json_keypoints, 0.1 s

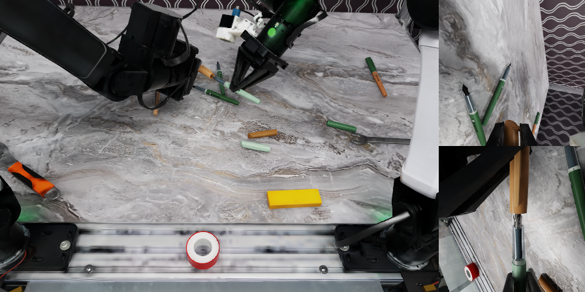R 285 -53 89, -31 59 -75, 54 -54 -64, 10. L 351 32 82, 78 -40 -49, 39 -31 87, 15. Camera -195 -3 489, 64 -3 -77, -1 -100 3
{"right": {"points": [322.0, -123.3, 178.9, 277.2, -44.7, 98.7, 293.4, -61.0, 79.3]}, "left": {"points": [258.0, 80.3, 141.1, 357.8, 27.2, 97.3, 344.3, 37.8, 67.4]}}

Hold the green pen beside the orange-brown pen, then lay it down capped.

{"right": {"points": [325.8, -121.7, 180.6, 285.7, -44.7, 97.1, 297.0, -55.2, 84.4]}, "left": {"points": [243.1, 65.3, 140.7, 338.4, 12.4, 89.6, 330.6, 18.9, 72.4]}}
